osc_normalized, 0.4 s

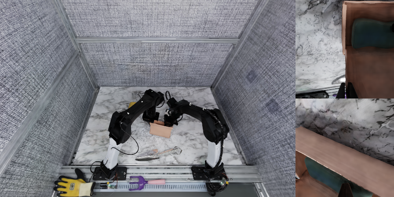R 295 -57 42, -20 44 -88, -7 -90 -43, 0. L 273 51 129, -19 0 -98, -23 -97 4, 5. Camera -124 72 881, 64 0 -77, 0 -100 0

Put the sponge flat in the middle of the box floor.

[-0.001, -0.124, 0.195, 0.351, -0.095, -0.161, 1.00, 0.000, 0.000, 0.000, 0.000, 0.000, 0.000, 0.90]
